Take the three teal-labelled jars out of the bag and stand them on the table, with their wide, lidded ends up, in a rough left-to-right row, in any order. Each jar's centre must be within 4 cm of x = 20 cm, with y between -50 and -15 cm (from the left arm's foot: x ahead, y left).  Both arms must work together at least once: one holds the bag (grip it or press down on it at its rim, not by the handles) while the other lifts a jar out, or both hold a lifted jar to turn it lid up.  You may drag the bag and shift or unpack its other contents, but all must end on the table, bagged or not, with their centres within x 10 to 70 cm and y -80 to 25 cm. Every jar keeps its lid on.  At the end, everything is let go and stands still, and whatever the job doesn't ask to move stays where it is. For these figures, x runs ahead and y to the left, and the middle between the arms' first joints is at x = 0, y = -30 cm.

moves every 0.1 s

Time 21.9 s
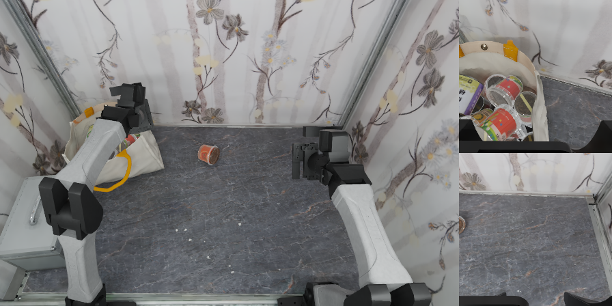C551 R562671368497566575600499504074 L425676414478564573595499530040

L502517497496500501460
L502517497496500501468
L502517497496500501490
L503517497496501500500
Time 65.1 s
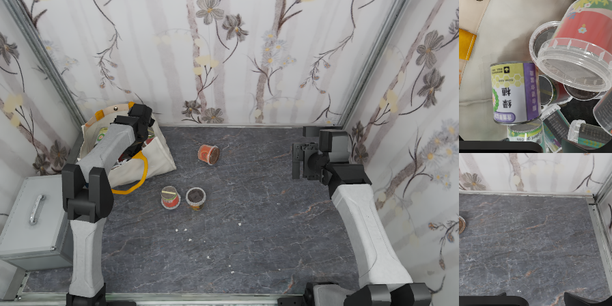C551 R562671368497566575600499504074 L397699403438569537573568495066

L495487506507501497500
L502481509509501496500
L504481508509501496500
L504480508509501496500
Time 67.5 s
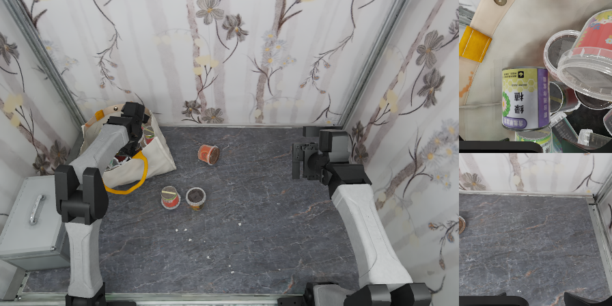C551 R562671368497566575600499504074 L394698405440568542575566501066

L488514492
L490509494
L492504495
L493504495
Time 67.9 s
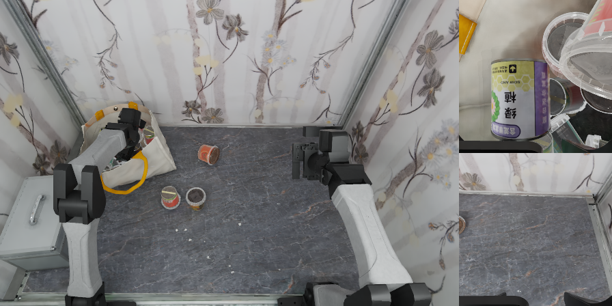C551 R562671368497566575600499504074 L390704405439568540575566501066

L493503495
L493503495
L496500495
L498499495
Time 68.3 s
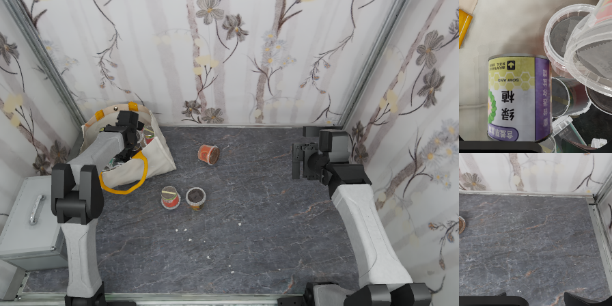C551 R562671368497566575600499504074 L388705404439568541575566501066

L499498495
L499498496
L500498496500502499460
L500498496499501500460
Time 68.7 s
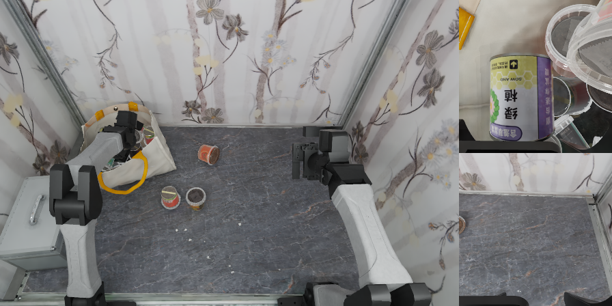C551 R562671368497566575600499504074 L387705404440568542575566501054

L500500496499501500460
L500499497499500500460
L500499497499500500460
L500499498500500500460
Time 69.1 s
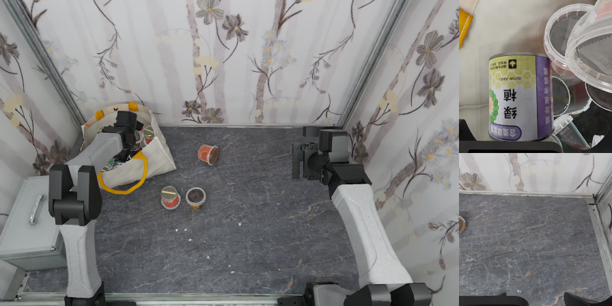C551 R562671368497566575600499504074 L388705404441569542576565500053

L500499497
L500499498
hold
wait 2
R493501499504496498500 L506492500
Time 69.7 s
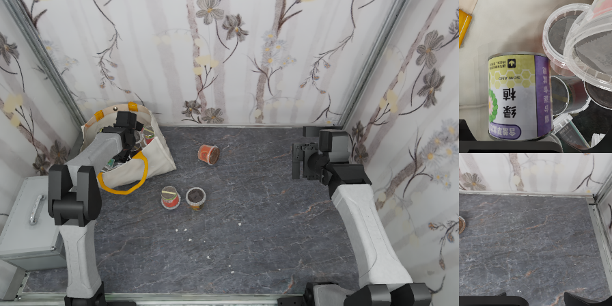C551 R562670369497565576600499504074 L388705404441569542576565499053

R485502498508491497500 L513484501
R475505493513485494500 L518475504503500500490
R470506490516481491500 L519468509507500500490
R466507488518479489500 L522462515511501499490
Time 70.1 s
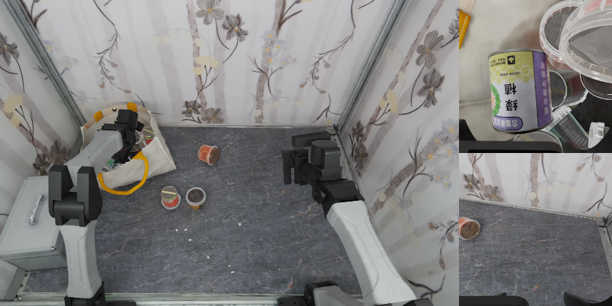C551 R554670369488551585598493519074 L389702401441571539576565497053

R465509488519478488500 L525458517513502499490
R464511488519477486500 L527450517515502498490
R464512489519477485500 L528445516516503497490
R463512489520477485500 L530432515519504496490
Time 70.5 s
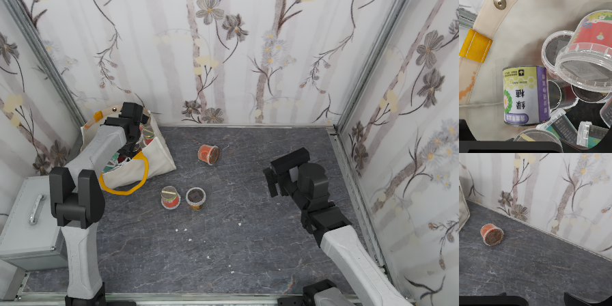C551 R540671366470529591589476538074 L396693403443569545577564499053

R462512489521476484500 L532423514522504495490
R460513488521476484500 L536416511523506494490
R459514487522476483500 L538415507524507492490
R457514486523476483500 L539417501523508491490
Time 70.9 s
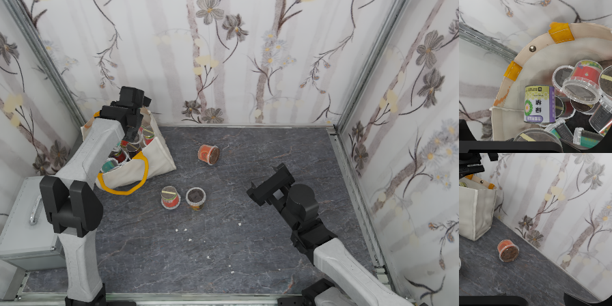C551 R527671364450508586575454548074 L405672405449562560580560507053

R456517486522476482500 L540420497522508490490
R455521486522477480500 L542423492521509490490
R455523484522478480500 L544425488520510489490
R454521483523478479500 L550435482517513486490
